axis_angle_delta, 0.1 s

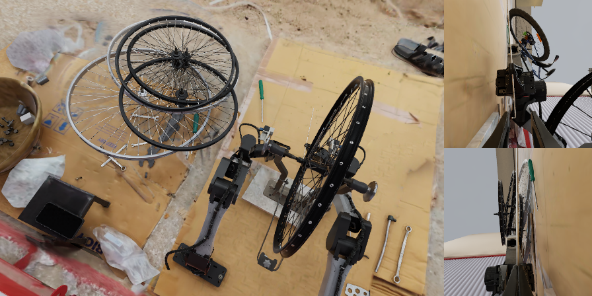R 613 29 82, 35 94 -5, -6 -3 -100, 1. L 549 101 94, 51 -86 -1, 1 0 100, 26. Camera 52 143 1040, 36 19 -91, 47 -88 0

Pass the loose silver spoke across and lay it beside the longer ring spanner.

right position: 0.3 -3.6 1.8; rotation: -0.77 -0.63 -0.12 4.7; gripper: 0.0
left position: -1.1 0.9 1.0; rotation: 0.42 -0.89 -0.15 6.4; gripper: 2.7
